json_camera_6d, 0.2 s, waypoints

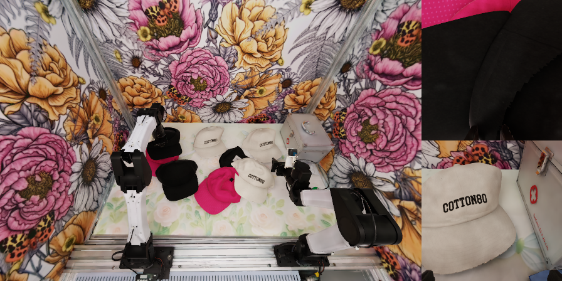R 371 101 833, 6 -50 87, 100 3 -6, 93. L -263 16 861, -11 49 87, -34 -84 43, 19. Camera 795, 0 -64 -76
{"right": {"position": [0.371, 0.101, 0.833], "rotation": [-0.004, -0.868, -0.496, 0.998, 0.027, -0.056], "gripper": 0.093}, "left": {"position": [-0.263, 0.016, 0.861], "rotation": [-0.936, 0.246, -0.253, -0.337, -0.837, 0.432], "gripper": 0.019}}

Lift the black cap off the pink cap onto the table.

{"right": {"position": [0.371, 0.101, 0.833], "rotation": [-0.004, -0.868, -0.497, 0.998, 0.027, -0.055], "gripper": 0.093}, "left": {"position": [-0.265, -0.003, 0.850], "rotation": [-0.932, 0.249, -0.265, -0.335, -0.870, 0.362], "gripper": 0.000}}
